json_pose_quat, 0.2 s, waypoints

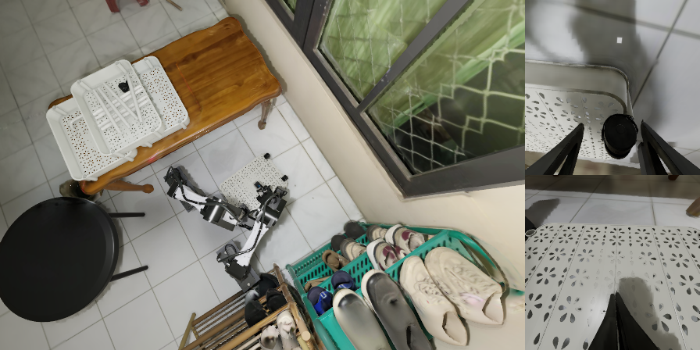R 316 43 72, -9 81 -58, 100 8 -4, 0. L 145 -12 85, 5 13 -99, -100 -6 -5, 72. Camera 236 -124 1402, 12 16 -98, 79 -62 0
{"right": {"position": [0.316, 0.043, 0.072], "rotation": [0.350, -0.608, -0.647, -0.299], "gripper": 0.000}, "left": {"position": [0.145, -0.012, 0.085], "rotation": [0.062, -0.729, 0.681, 0.027], "gripper": 0.072}}

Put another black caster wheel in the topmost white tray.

{"right": {"position": [0.306, 0.031, 0.047], "rotation": [0.320, -0.634, -0.652, -0.267]}, "left": {"rotation": [0.062, -0.729, 0.682, 0.027]}}
